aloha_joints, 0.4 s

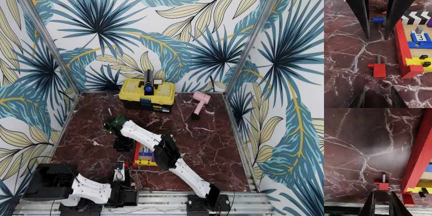R joints 58 149 145 -88 -10 59, 232 125 64, -19 6 -98, -2 -100 -6, 23. L joints -89 91 24 -23 -58 -88, 144 125 28, 84 -1 -54, -1 -100 -1, 37. Camera -109 -63 898, 62 -1 -79, 0 -100 2
[-1.557, 1.580, 0.425, -0.393, -1.019, -1.538, 0.41, 1.011, 2.603, 2.526, -1.528, -0.169, 1.023, 0.25]

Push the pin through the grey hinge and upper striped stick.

[-1.556, 1.563, 0.436, -0.411, -1.015, -1.550, 0.40, 1.028, 2.618, 2.484, -1.522, -0.149, 1.041, 0.25]
